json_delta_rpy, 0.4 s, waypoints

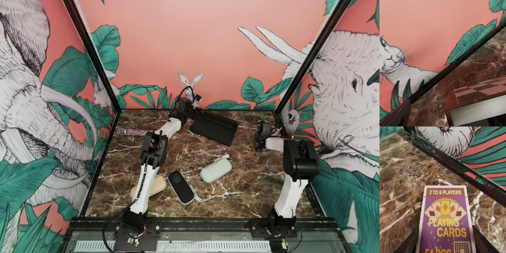R 462 -423 43, 46 -64 -62, -78 -62 6, 60. L 644 31 127, 77 -48 -42, -60 -77 -22, 92. Camera -129 87 894, 63 -2 -78, 0 -100 2

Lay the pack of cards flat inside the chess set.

{"right": {"position": {"x": 0.4, "y": 90.0, "z": 80.0}, "rotation": {"roll": -0.1, "pitch": -3.1, "yaw": 10.7}, "grip": 0.20}, "left": {"position": {"x": -0.1, "y": 0.0, "z": -0.1}, "rotation": {"roll": 0.0, "pitch": -0.4, "yaw": -0.1}}}
